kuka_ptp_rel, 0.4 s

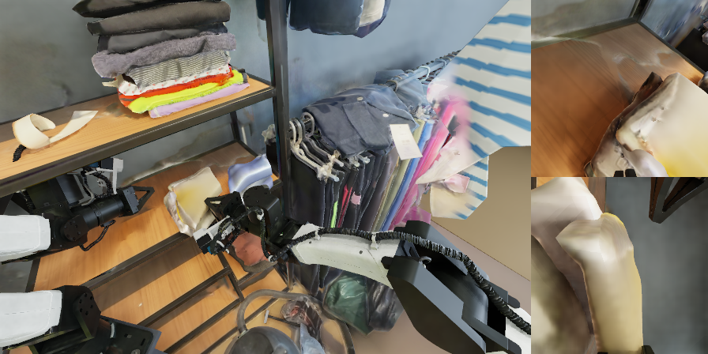R joints 64 171 137 31 -8 -90, 313 290 65, 31 95 -6, 2 6 100, 19. L joints 30 70 14 27 38 -4, 308 460 101, 91 -18 -38, -4 -94 35, 2. Camera -4 25 477, 71 23 -67, 21 -97 -11

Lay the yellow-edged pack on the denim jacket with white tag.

R: PTP_REL {A1 -0.01, A2 -3.16, A3 -2.83, A4 -0.18, A5 0.03, A6 0.05}
R: GRIP(0.0)
L: GRIP(1.1)
